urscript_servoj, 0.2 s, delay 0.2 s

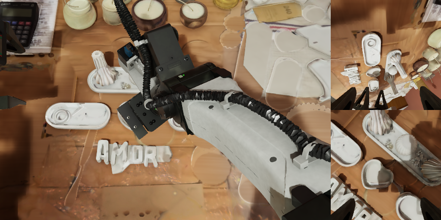R joints 27 92 59 -28 -5 -13, 336 -31 86, 39 30 -87, 65 -76 3, 93. L joints 4 87 78 -62 16 -92, 338 196 179, 34 -26 -90, 94 9 32, 91. Camera 43 -66 625, 46 1 -89, 1 -100 0
servoj([0.4790, 1.6014, 1.0344, -0.4910, -0.0834, -0.2203]) # right
rq_move(2) # right
servoj([0.0719, 1.5232, 1.3696, -1.0812, 0.2866, -1.5989]) # left
rq_move(7) # left

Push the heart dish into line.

servoj([0.5058, 1.6756, 1.0897, -0.5072, -0.1283, -0.2412]) # right
rq_move(1) # right
rq_move(5) # left
